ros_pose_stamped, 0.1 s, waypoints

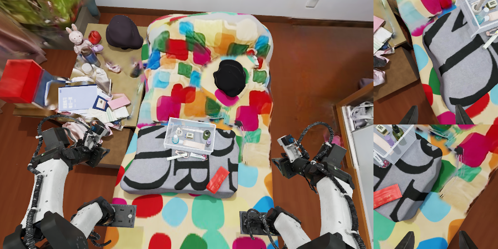R 239 -350 265, 49 29 -82, 50 -86 -1, 45. L 240 352 263, 47 -29 -83, -48 -88 4, 39. Camera 26 17 1016, 41 1 -91, 5 -100 1
right_pose: {position: {x: 0.2391, y: -0.3498, z: 0.2653}, orientation: {x: -0.921, y: -0.247, z: -0.289, w: 0.081}}
right_gripper: {position: 0.0451}
left_pose: {position: {x: 0.2397, y: 0.3523, z: 0.2625}, orientation: {x: 0.928, y: -0.232, z: 0.277, w: 0.088}}
left_gripper: {position: 0.0391}

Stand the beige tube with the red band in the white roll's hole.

right_pose: {position: {x: 0.2391, y: -0.3494, z: 0.2653}, orientation: {x: -0.922, y: -0.246, z: -0.286, w: 0.084}}
right_gripper: {position: 0.0457}
left_pose: {position: {x: 0.2392, y: 0.3532, z: 0.2676}, orientation: {x: 0.922, y: -0.246, z: 0.290, w: 0.074}}
left_gripper: {position: 0.0399}
